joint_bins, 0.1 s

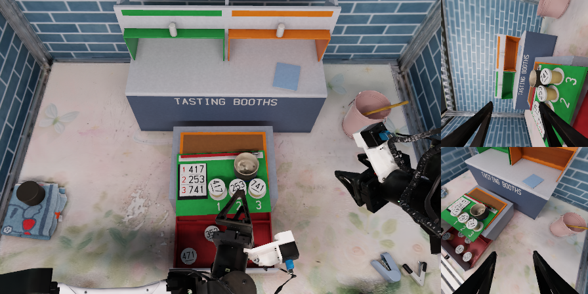R joints -7 56 62 -54 -30 -30, 266 -250 261, 63 44 -64, 57 -82 0, 57. L joints -83 90 46 31 -71 70, 200 -39 230, 98 -20 -7, -10 -12 -99, 73. Camera 2 -4 867, 45 1 -89, 1 -100 -1

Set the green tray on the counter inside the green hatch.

128 128 128 128 128 128 157 126 131 124 137 124 134 199
